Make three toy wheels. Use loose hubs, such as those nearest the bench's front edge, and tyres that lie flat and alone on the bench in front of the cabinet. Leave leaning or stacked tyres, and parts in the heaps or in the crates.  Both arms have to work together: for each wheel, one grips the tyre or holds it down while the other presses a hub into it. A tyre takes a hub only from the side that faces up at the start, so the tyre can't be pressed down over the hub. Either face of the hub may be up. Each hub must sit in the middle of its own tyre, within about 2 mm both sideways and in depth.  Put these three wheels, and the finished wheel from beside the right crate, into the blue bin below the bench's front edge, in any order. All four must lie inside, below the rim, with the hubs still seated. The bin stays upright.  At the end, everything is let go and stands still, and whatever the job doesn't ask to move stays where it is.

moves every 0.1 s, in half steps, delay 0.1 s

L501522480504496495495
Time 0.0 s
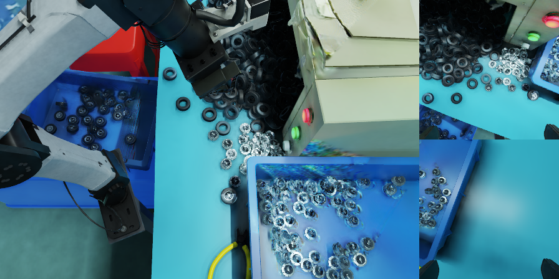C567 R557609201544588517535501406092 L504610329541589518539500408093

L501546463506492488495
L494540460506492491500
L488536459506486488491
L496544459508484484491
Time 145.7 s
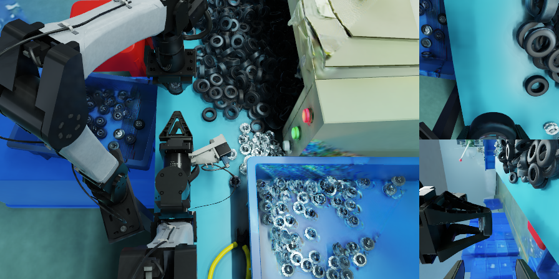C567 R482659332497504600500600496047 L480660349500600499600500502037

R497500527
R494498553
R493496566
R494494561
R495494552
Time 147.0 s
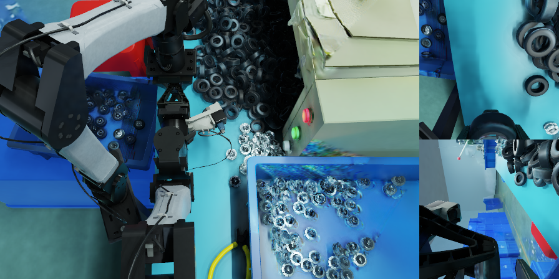C567 R480659351496503600500600497047 L480660349500600499600500502037

R500502514
R500502507
hold
R500500503502502499460
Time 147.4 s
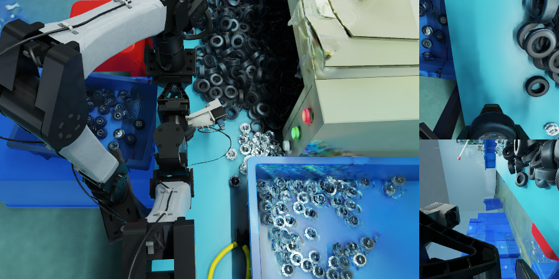C567 R480658352496503600500600497036 L480660350500600499600501502037

R500500503502502499460
R500508500500502500475
R500502500500502500488
R500502500500502500488
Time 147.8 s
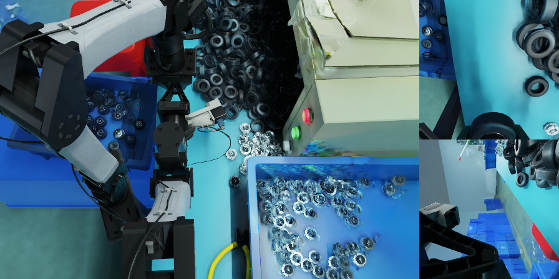C567 R479659353497503600500600497012 L480659350500600499600500501037

R500502500500500500488
hold
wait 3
R500500500500500500528
R500502500500500500528
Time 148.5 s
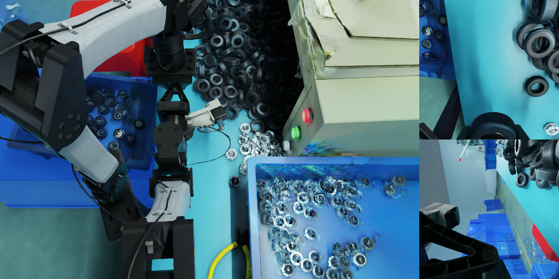C567 R479659353497503600500600497019 L480659350500600499600500501037

R502500499500500500521
R500490500
R500488500
R500488500
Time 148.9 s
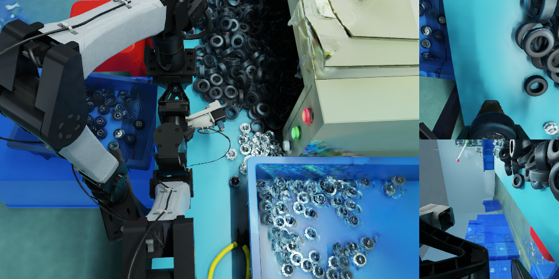C567 R480660352498504600500600496039 L480659350500600499600500502037

R500488483 L487504526
R501488467 L475506555500498503490
R502494464 L475506555
R502486457 L454514532500498503490
R503476452 L434514515
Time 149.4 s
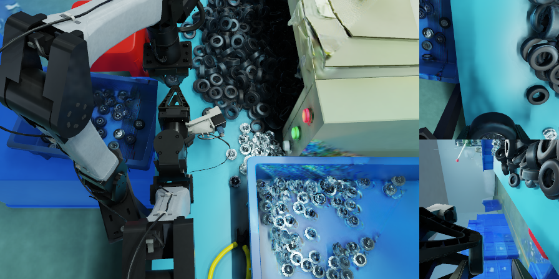C567 R480664347497505600500600495039 L475660355501600498600499505037

R502468444 L413518502500496503490
R503464459 L435516495
R503466459 L437516491
R502470454 L429518486501502502490
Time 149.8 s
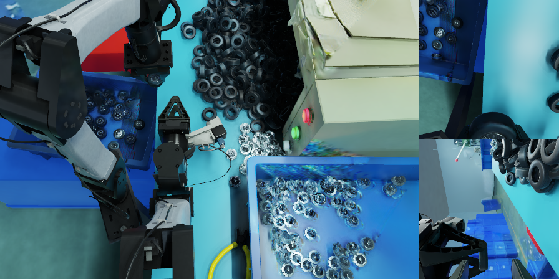C567 R480662342497505600500600495039 L466662356501600498600499508037

R502474447 L411520482500498503490
R501474460 L435516487
R501472470 L436518486500502503490
R502472474 L428520485
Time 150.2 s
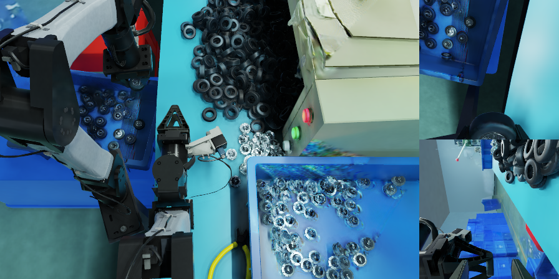C567 R480662336497505600500600495039 L455664354502600498599499512037

R502470474502500499500 L413522481500500503490
R502472479 L438516485
R503470476500500500500 L440524484500504503490
R504472470 L432532484500502503490
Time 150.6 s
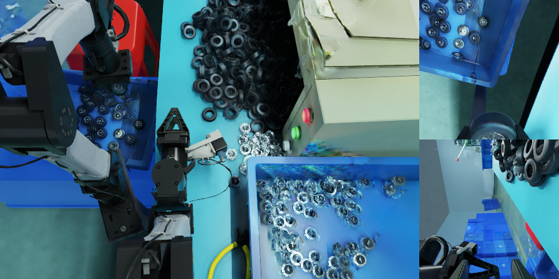C567 R480661334497505600500600495039 L444667353502600499599498515037

R505474465497500500500 L418538477497498502490
R505476472 L442528480
R504478470 L447540481497504502490
R506482467497500500500 L446556482497502502490
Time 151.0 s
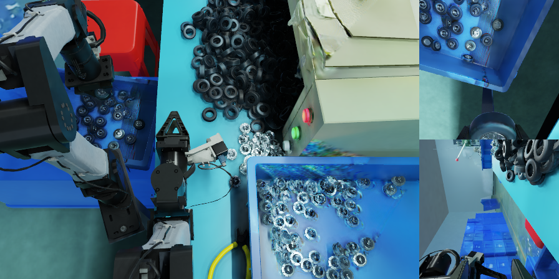C567 R480660330497507600500600493039 L431671352501600502598498519037

R505482462494500499500 L437570473491498501490
R505478469 L456556472488500501490
R505476469 L464564474488504501490
R505482465497500500500 L466574480493506500490
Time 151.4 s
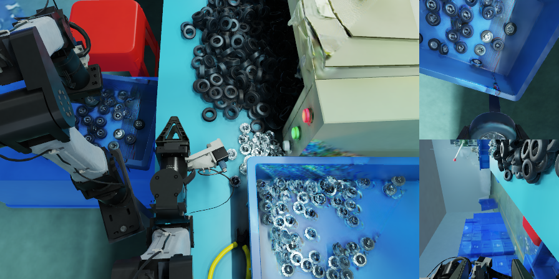C567 R480659327497508600500600492039 L424680351501600503598499521037

R506484459494500499500 L463592472490504500490
R504482468 L478570469487504499490
R506480467 L486572470487504499490
R506484464496500501500 L488580479493504500490
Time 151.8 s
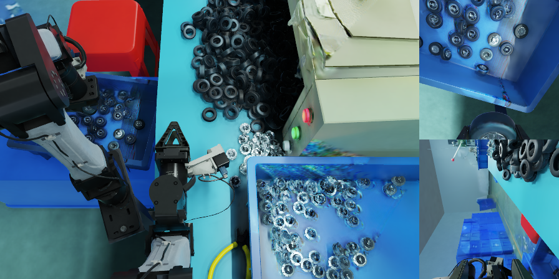C567 R481658323497510599500599490039 L420689351501600503598499521037

R506486457494500499500 L489598474490502500490
R506482467 L496576466486502498490
R506484467497500500500 L500574468487502499490
R506490464494500499500 L498580477491502501490
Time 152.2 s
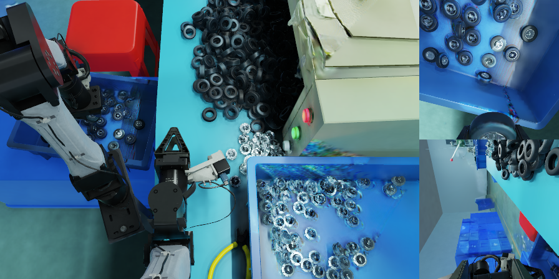C567 R481657319497512599501599488039 L418702351500600503598499520037

R506488457493500500500 L502596472490502500490
R507486465 L506574464486502498490
R506486467 L505574465488500496490
R506492464496500501500 L500580476492500499490
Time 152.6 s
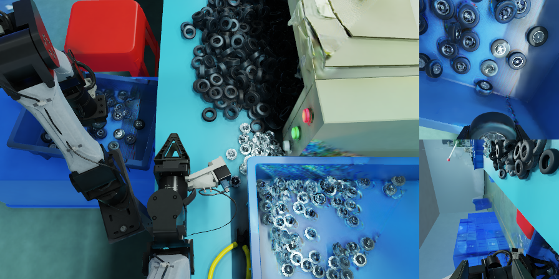C567 R481655315497514599501599486039 L418713351501600503598499519037

R507492458493500500500 L504596470490500500490
R507488465 L506572467487500499490
R506486467 L504570468490500500490
R507492465496500501500 L499574478493500500490
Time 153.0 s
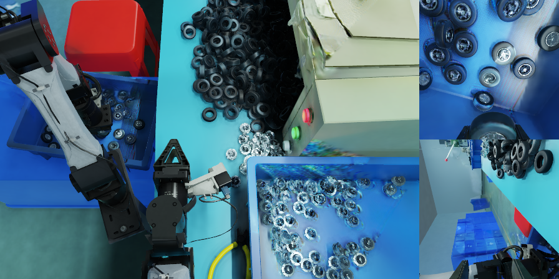C567 R481654312497516599501599484039 L418725350501600502598499520037

R508494463494500499500 L503580476492500499490
R506492467 L499570478493500500490
R506492471497500500500 L495556489
R506498474 L495548489
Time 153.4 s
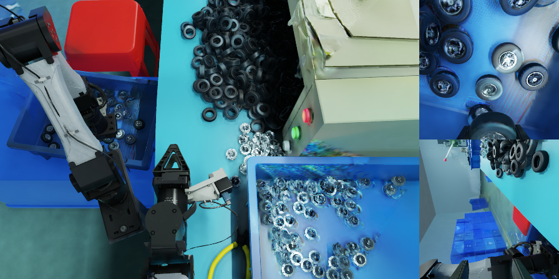C567 R482654308497518598501598482039 L419736349502600501598498520037

R507498475 L495542486494500502490
R507498478 L495536486494500502490
R507498478496500501500 L495532486
R507498478 L496530488
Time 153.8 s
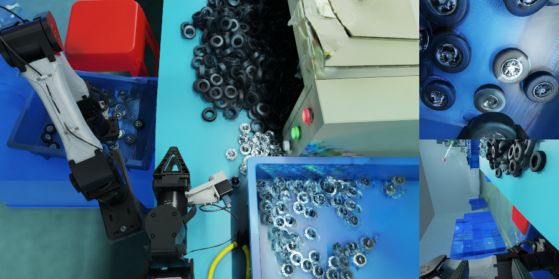C567 R482654307497519598501598481039 L419741349502600501598498520037

R508496480 L497528485
R508498480 L497528485
R508500480 L497528485
R506500481 L497522485
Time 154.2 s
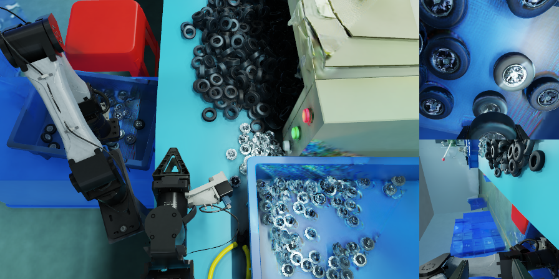C567 R482653307497519598501598481039 L419743349502600501598498520037

R507498483 L498516484
R507500483 L497512485
R506498488 L497512485
R503500493 L497512485
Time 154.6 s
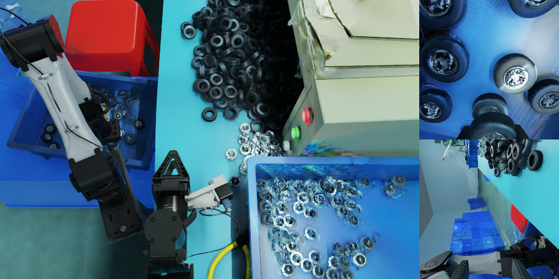C567 R481653305496520598501598480040 L419744349502600500598498520037

R502502496 L497512485
L498510487
L496506491
L495504496
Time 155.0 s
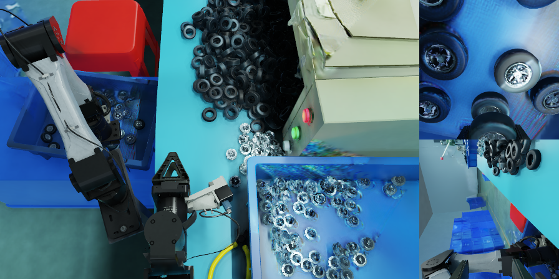C567 R481653304496520598501598480040 L419745347501600499598499520037

hold
hold
hold
hold
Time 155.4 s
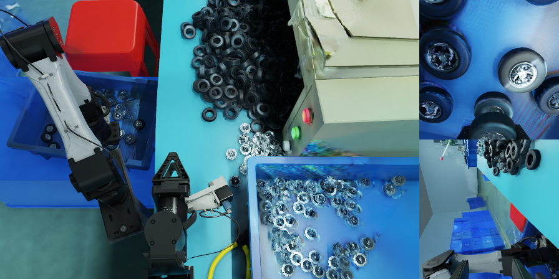C567 R482653304496520598501598480040 L419745347501600498598499520037

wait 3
L500500500500500500514
L501500502500500500514
L500500500500500500509
hold
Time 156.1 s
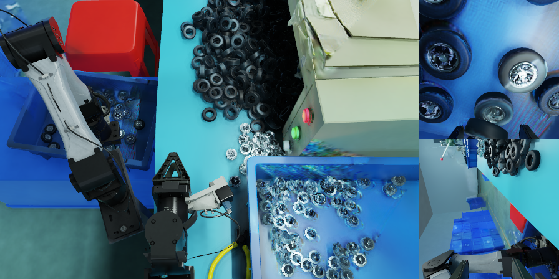C567 R482653304496520598501598480040 L419745347501600498598499520050

hold
hold
L502466499
L502432499
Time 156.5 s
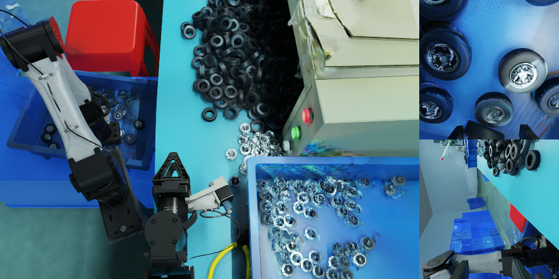C567 R482653304496520598501598480040 L419745347501600498598499520050

L497388507
L493362517507500503500
L492354520510500503500
L494354516508500504500
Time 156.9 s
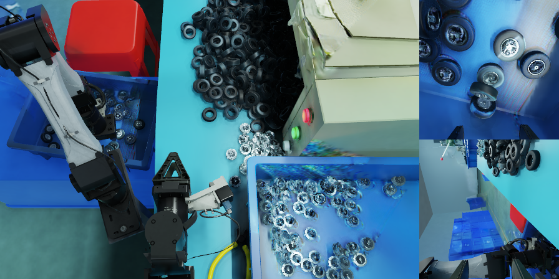C567 R482653304496520598501598480040 L419726346502600496598499520050

L497370510507500503500
L499386508507500503500
L497428507507500503500
L496462512507500503500
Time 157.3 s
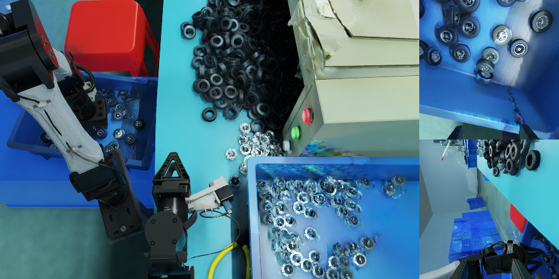C567 R482653304496520598501598480040 L419707347502600497598499520050

L497482510
L499486508
L497486510
L497486510
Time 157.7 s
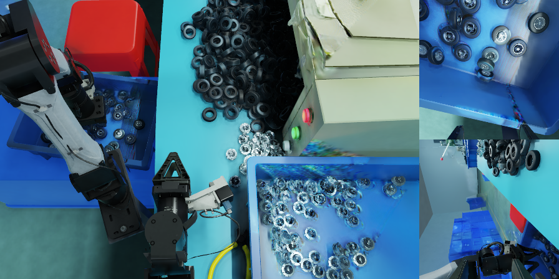C567 R482653304496520598501598480040 L419707346502600497598499520050

L495486511507500503500
L497488510
L499494506
hold
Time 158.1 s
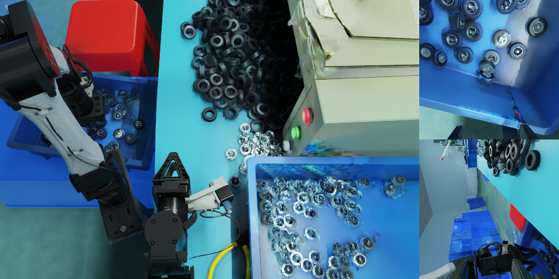C567 R482653304496520598501598480040 L418705348501600499598500520050

hold
hold
hold
hold
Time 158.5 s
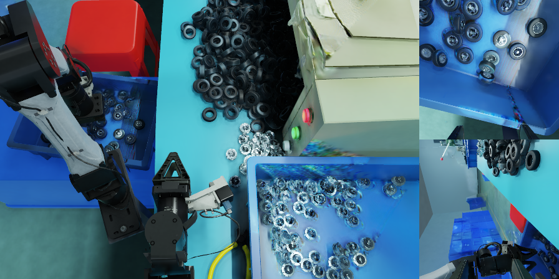C567 R482653304496520598501598480040 L418705348501600499598500520050

hold
hold
hold
hold
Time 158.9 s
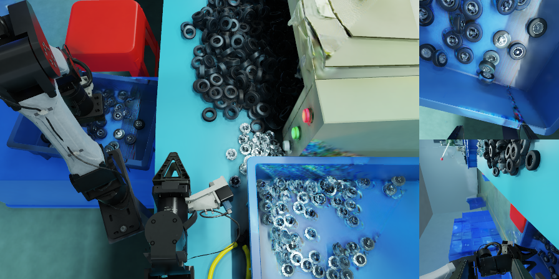C567 R482653304496520598501598480040 L418705348501600499598500520050

hold
hold
hold
hold
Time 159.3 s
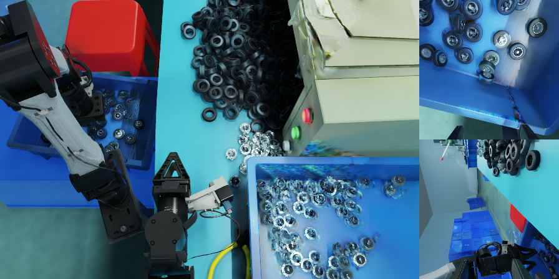C567 R482653304496520598501598480040 L418705348501600499598500520050

done
